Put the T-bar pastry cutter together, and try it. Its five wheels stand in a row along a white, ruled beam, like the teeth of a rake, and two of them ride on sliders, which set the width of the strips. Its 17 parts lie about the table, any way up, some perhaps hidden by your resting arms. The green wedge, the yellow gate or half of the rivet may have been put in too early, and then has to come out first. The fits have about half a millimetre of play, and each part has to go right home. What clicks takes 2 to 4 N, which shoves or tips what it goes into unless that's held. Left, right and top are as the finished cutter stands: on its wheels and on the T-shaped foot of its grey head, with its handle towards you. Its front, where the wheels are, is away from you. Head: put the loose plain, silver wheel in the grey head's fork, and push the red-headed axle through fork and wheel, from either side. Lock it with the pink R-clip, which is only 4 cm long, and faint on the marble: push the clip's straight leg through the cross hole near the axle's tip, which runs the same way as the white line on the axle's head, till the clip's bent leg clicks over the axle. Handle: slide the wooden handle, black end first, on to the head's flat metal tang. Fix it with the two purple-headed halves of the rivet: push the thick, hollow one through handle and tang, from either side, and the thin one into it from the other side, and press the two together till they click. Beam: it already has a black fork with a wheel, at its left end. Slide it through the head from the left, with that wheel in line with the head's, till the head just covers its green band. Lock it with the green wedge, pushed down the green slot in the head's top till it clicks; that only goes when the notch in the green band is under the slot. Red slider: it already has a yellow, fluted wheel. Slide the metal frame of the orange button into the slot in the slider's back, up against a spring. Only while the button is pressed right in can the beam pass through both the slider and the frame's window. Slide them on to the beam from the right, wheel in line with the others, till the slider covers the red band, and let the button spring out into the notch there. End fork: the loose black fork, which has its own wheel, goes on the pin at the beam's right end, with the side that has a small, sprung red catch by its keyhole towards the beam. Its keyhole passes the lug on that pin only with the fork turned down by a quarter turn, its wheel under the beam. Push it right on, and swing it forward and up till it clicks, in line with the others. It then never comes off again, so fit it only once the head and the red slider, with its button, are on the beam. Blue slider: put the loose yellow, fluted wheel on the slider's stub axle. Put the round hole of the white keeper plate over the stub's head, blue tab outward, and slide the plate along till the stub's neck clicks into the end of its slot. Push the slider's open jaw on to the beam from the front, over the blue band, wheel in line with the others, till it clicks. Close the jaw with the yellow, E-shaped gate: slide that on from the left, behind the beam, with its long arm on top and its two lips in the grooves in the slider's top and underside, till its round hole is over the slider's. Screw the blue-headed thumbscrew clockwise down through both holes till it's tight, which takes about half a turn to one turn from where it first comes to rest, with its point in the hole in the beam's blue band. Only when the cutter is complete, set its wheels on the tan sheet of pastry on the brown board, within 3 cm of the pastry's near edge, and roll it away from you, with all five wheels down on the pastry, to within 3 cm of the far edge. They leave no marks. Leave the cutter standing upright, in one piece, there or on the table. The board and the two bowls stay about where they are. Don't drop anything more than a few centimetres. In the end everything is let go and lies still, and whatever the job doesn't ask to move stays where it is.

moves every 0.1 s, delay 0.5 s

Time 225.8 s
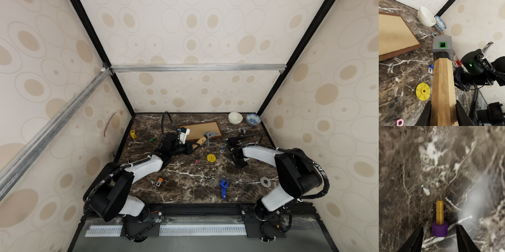C551 R583699329530595510537499407041 L514659341586532540549428451028

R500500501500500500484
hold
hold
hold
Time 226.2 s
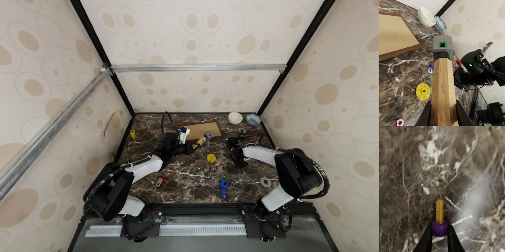C551 R583699329529595510537499407017 L514659341586532540549428451028

hold
R500493500
R500486500
R500480500
R499474501
R499470502
R500469501
R500477499
R501484497
R501489497
R501490499
